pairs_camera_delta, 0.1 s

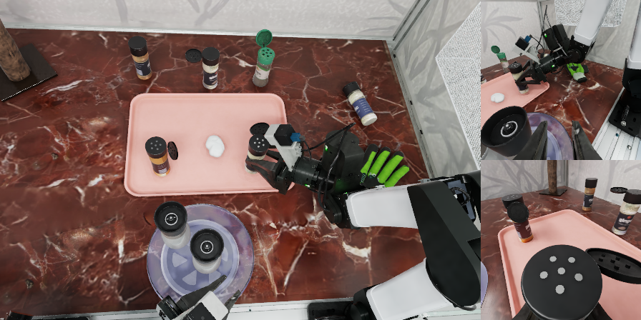R 32 -11 715, -87 -30 39, 46 -77 45, 37. L -21 194 504, 69 -53 50, 69 69 -22, 24. Camera 711, 10 -44 -89

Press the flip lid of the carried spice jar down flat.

R: position x=+0 y=-13 z=-22 rotation rx=+0.1 ry=-0.8 rz=-0.6 grip=-37 | L: position x=+25 y=-18 z=-7 rotation rx=-2.5 ry=+0.5 rz=+14.3 grip=-14
